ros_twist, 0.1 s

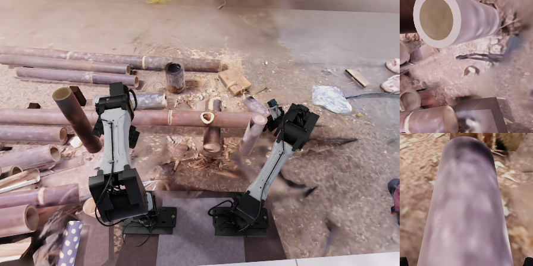R 505 -331 22, 70 51 -50, 62 -78 7, 91. L 219 290 235, 8 43 -90, -13 -89 -43, 94. Camera -184 -1 938, 53 -1 -85, 2 -100 3

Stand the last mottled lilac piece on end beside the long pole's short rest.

right_twist: {linear: {x: -0.004, y: 0.001, z: 0.000}, angular: {x: 0.00, y: 0.00, z: 0.00}}
right_gripper: {position: 0.051}
left_twist: {linear: {x: 0.000, y: 0.000, z: 0.000}, angular: {x: 0.00, y: 0.00, z: 0.00}}
left_gripper: {position: 0.094}
